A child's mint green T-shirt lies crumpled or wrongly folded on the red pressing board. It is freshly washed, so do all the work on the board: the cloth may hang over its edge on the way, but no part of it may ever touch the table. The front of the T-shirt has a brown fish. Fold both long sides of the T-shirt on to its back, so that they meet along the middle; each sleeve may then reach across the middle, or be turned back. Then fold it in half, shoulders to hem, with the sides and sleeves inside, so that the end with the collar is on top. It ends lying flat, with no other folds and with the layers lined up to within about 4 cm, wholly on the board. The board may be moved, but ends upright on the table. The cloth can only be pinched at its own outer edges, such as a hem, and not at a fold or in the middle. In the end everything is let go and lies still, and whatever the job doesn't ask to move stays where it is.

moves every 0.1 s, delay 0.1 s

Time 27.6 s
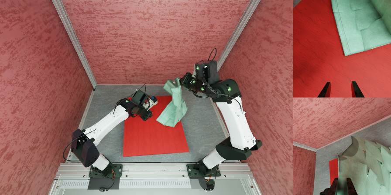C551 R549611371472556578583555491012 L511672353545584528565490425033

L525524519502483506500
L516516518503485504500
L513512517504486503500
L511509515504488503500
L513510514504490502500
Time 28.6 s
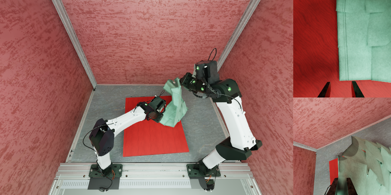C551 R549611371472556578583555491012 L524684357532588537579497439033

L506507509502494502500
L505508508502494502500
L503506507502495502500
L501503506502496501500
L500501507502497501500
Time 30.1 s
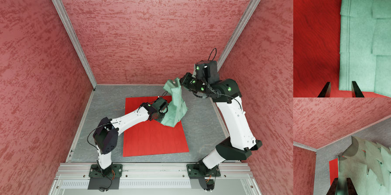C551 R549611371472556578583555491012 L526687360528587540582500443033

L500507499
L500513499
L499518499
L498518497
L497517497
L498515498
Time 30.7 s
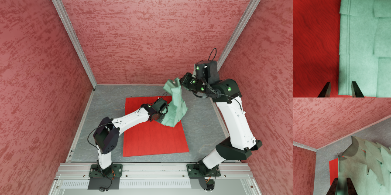C551 R549611371472556578583555491012 L526690360529587541582500443033

L497516497
L497517497
L497517497
L497516497
L497513497
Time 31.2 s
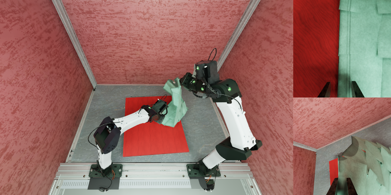C551 R549611371472556578583555491012 L526693360529587541582500443033

L497510497
L497508497
L496509496
L496509496
L496509496
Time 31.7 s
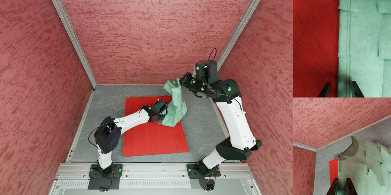C551 R549611371472556578583555491012 L527694360529586541582500443033

L496507496
L497505497
L497504497
L497504497
L497504497
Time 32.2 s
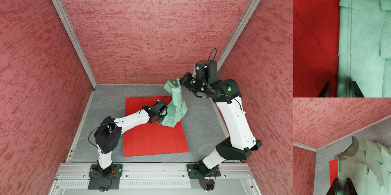C551 R549611371472556578583555491012 L526694360529586541582500443033

L497504497
L498504497
L497504497
L498504497498500501466
L498504497498500501466
L497505496497500502487
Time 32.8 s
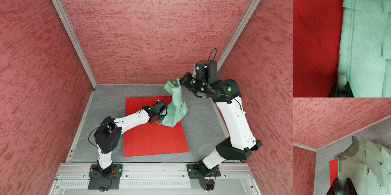C551 R549611371472556578583555491012 L526694361528586542582501443011

L498505496497500501489
L498504496497500501489
L498504496498500502489
L497504497
L497504497
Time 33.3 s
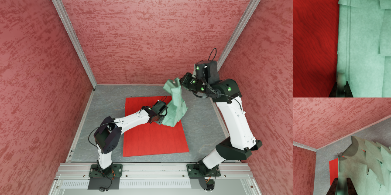C551 R549611371472556578583555491012 L526694360528586542583500444011

L498504497
L498503498
L499503498
L499502498
L499502498
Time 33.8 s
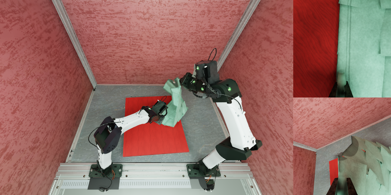C551 R549611371472556578583555491012 L526694360528586542583500444011

L499503498
L499502498
L499502498
L499503498
L499502498
L499502499
L499503498
L499502498
L499502498
L499502498
L499502498
L499502498
R501500497501500501490 L493489498501501504490
R502500494 L487475497503501507490
R503501491 L482462497505501509490
R504498491 L484461499507501508490
R503498490 L485449502510502506490
R503500488 L486437505513502505490
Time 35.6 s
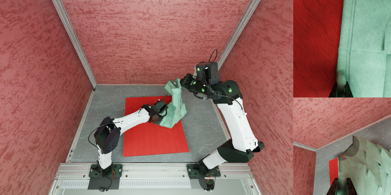C551 R550611369471555579583555492012 L520693357516591537582509443011

R503504487 L486425507516502504490
R503503489501501501490 L489431508516502502490
R503503488502500501490 L487434506515502503490
R503505487 L485435505515502505490
R503507485501500500490 L484430505515502506490
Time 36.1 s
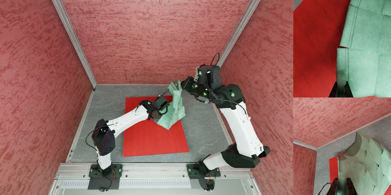C551 R550613365470555578583556493012 L516677357509589544579521442011

R502504489 L488440506514501503490
R502508489501500500490 L485441505515502505490
R501514487500499499490 L482442504516504508490
R502516486 L485440504516505507490
R501517484500499499490 L485436506519507508490
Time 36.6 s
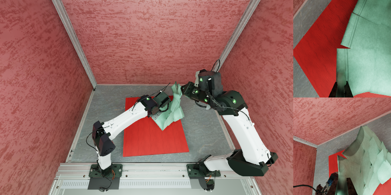C551 R550617360468555577583555495012 L512662356503585552573533441011

R500520482500499499490 L483437506520509511490
R499527480499499498490 L482436506522511513490
R498528480498499498490 L482432506523513514490
R497530481498499497490 L481431506524513513490
R496533481498499496490 L480428505525513512490
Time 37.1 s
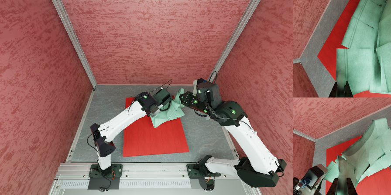C551 R548626351465557575584554498012 L509649357497577564555555437011

R495537480499500496490 L479426504527513511490
R494539480499500496490 L480423503528513509490
R498527487500502497490 L484434504524509504490
R498527489500502497490 L486436505524509503490
R497530488500502496490 L487438505524510504490
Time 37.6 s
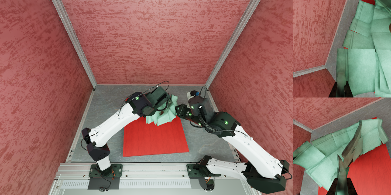C551 R544638344464559572586551502012 L504634356498564577533573441011

R499528489499502496490 L490446504521508501490
R499530489499502496490 L489440503523510499490
R498531489499502496490 L488436503525512498490
R495537486499500495490 L486433503526515498490
R494538486499500495490 L485429503527517496490
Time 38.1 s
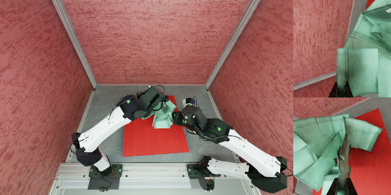C551 R539650338464562570588547504012 L501626356505552585513584448011

R494536489499501495490 L486428503527518494490
R495535490499501496490 L488429502527520494490
R495533491500501496490 L491430500527522494490
R495535490500500495490 L493430499527523494490
R497529491500500496504 L494429497528523495490
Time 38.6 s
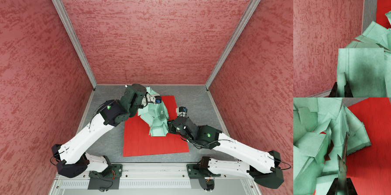C551 R534662332463564567590544508012 L495615357524538589499592461011

R500525492500501496500 L496429495528524495490
R505517494500502496514 L499430492529525496490
R509513494500503496500 L501431490529525496490
R512510494500503496509 L503431488530525497490
R515509493500503496500 L503431487530525497490
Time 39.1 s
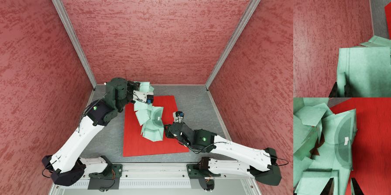C551 R532666329462564566589544509024 L493606360545525585487597478011

R517508493500503495510 L502431485531525498490
R518509493499503494510 L501429482531526498490
R521508493499501493516 L502427481532526498490
R523505493499499492511 L503427481533525498490
R529493493500494490510 L504434485533523499490
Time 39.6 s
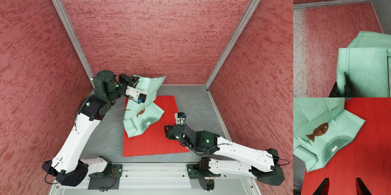C551 R535664327461563567589545509044 L492598362566515574481598498011

R533484494501488488505 L503441487532521500490
R535475495501484487506 L502446490531518499490
R535471493501480486500 L500448490530516499490
R528481490499480486500 L499449487528513498490
R526485488498478484505 L498449488528512499490
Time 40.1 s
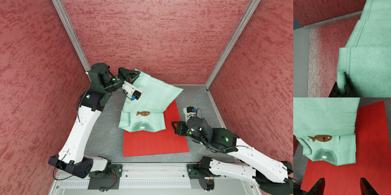C551 R546650329457561566589540522051 L493595366579507561480597515011

R525487486497476484505 L498450488529511499490
R522488486497477485500 L497452489527509499490
R519485486499476486500 L496455490527509499490
R518485486501474487500 L496455491528510500490
R512492487500478489500 L495456489526507499490
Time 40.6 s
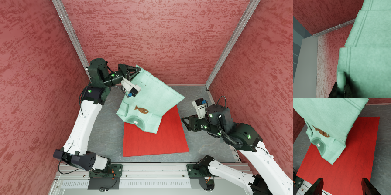C551 R557637330453563561588527539056 L493592370585502552481594529011

R507492489503478491500 L496457488526507499490
R502489489506476492500 L496458487525508500490
R506481496511477494500 L495457490526508500490
R504476498515477495500 L495459492526508501490
R500476498516476496500 L496462492526508501490
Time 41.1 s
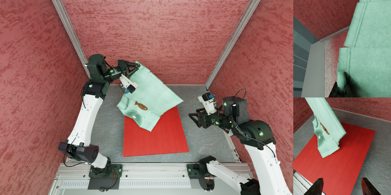C551 R563628332448558563582512556056 L493590374590498544483590540011

R498476498517475496500 L496463491526508501490
R497477498516476497500 L495463490526508501490
R495480497514477498500 L495464488525507501490
R493484495511479499500 L495464487523506501490
R492492492506484500500 L496466484521504500490
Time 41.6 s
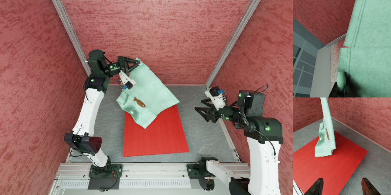C551 R566617336439547564569492571056 L493589378594495535485585551011

R492494491504486501500 L496467484520503500490
R494496492502488501500 L495469485519502500490
R496495493502490501500 L495469487519501500490
R496496493502491502500 L494470488518501500490
R495497493501491502500 L495471488518501499490
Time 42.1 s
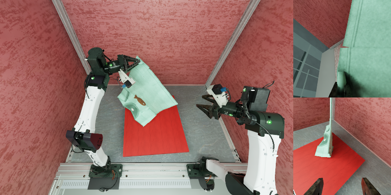C551 R566613337434542562562484577056 L493587379595494531487582556011

R496497494501491502500 L495471487517501499490
R496496494501492502500 L495471487517501499490
R496500493499493503500 L494471487516500499490
R495504493496494503500 L494471487516499499490
R494504491495496503500 L494471485515499499490
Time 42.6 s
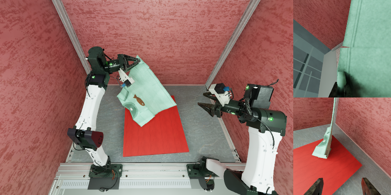C551 R567610338431539561557478579056 L493587380596494528488580558011

R494504492495496503500 L495471485515499499490
R495505492495497503500 L495472485515499499490
R496505492495497503500 L495473486515499499490
R496505494495498503500 L495476488513499499490
R497504496496498502500 L497481489510499499490
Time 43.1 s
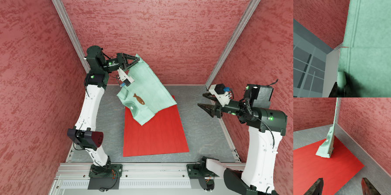C551 R566611336429540558556481581056 L492583378596492528488576564011

R498503498 L498487491507499500490
R499502499 L499492492504500500490
L499494493
L499495494
L499497496
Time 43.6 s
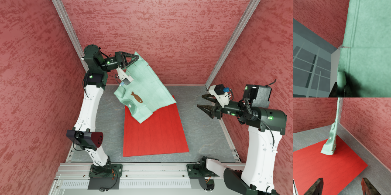C551 R565612336428540557555484582056 L492580376596490527488572569011

hold
hold
L500502502
L501502502
L500502502
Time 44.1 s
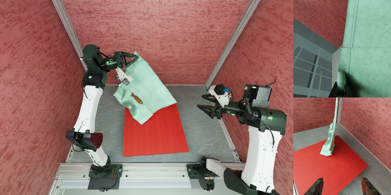C551 R565612336428540557555484582056 L491580376596489527488571569011

L500502502
L500502502
L501502502
L501502502
L500502502
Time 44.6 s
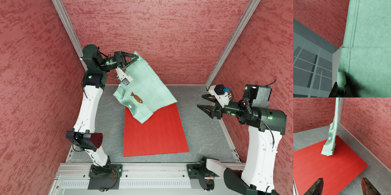C551 R565612336428540557555484582056 L491579376596489527488571569011

L501503502
L501503502
L500502502
L500502502
L501502502
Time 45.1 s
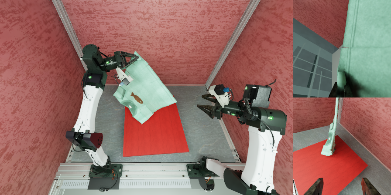C551 R565612336428540557555484582056 L491580376596489527488571569011

L500502502
L500502502
L500502502
L500502502
L500501502
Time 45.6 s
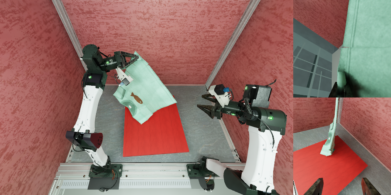C551 R565611336428540557555484582056 L491580376596490527488572569011

L500502502
L500502502
L501501502
L500502502
hold
hold
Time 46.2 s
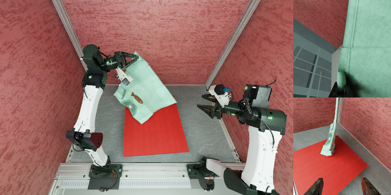C551 R565611336428540557555484582056 L491580376596490527488572568011

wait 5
R487505503496503502500
R473510506492505504500
R469512507490507506500
R472510515488513507500
R474510523487517507500
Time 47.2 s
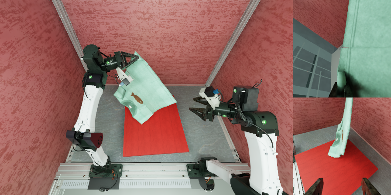C551 R554615334425543551553491585056 L491580376596490527488572568011

R477510523488516506500
R480512526490516506500
R483512528492515505500
R487509524494512504500
R488508523497510503500
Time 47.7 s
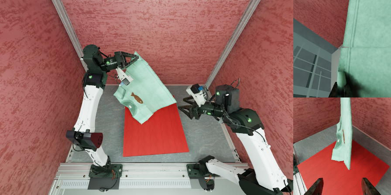C551 R543620339428546552561505579056 L491580376596490527488572568011

R490507522499508503500
R490508519500506502500
R493505516500504502500
R494504514500504501500
R494503512500503501500
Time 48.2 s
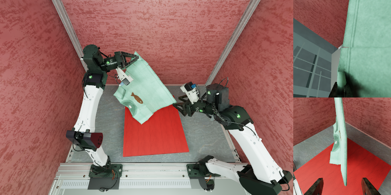C551 R540622344430546555564506576056 L491580376596490527488572568011

R493505512
R493506512
R493507511
R493507511
R495505509
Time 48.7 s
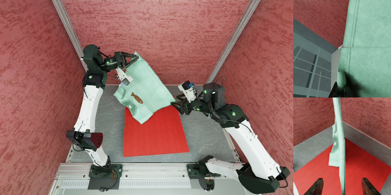C551 R538624346430546555564506576056 L491580376596490527488572568011

R497504508
R498503506
R498503505
R499504504
R499504504
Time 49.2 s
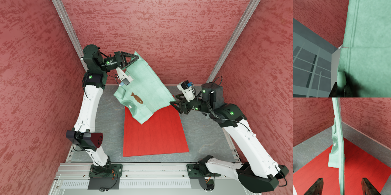C551 R537624347430545556565506576056 L491580376596490527488572568011

R499503504
R499500503
R499500502
hold
hold
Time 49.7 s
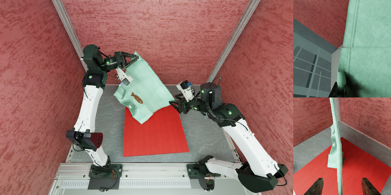C551 R537624348431545557566507575056 L491580376596490527488572568011

hold
hold
R500501498500500500460
R500501497500500500460
R500501497500500500462
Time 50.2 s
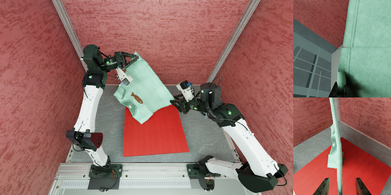C551 R537625348431546556566507575017 L491580376596490527488572568011

R501498498501500501482
R502497498501500501487
R502496498501500501487
R502495497501500501488
R502495497
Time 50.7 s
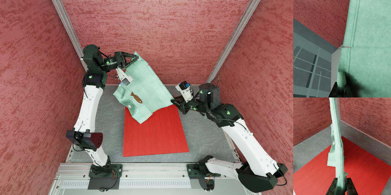C551 R537626348431546556566507575013 L491580376596490527488572568011

R502496498
R501497499
hold
hold
hold
